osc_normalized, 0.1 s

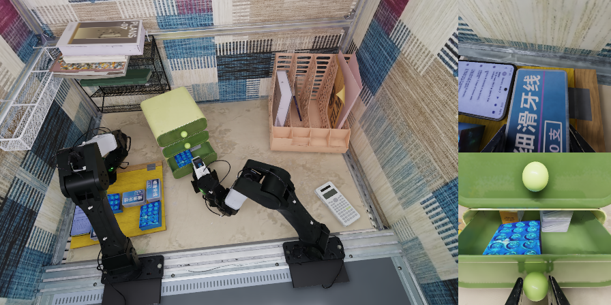R 350 80 39, 88 38 -27, 40 -92 1, 23. L 330 473 46, -23 69 -69, 97 21 -12, 54. Camera -150 -21 901, 55 -3 -84, -10 -100 -2

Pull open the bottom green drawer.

[-0.072, -0.033, 0.000, 0.000, 0.000, 0.000, 0.72, 0.000, 0.000, 0.000, 0.000, 0.000, 0.000, -0.61]
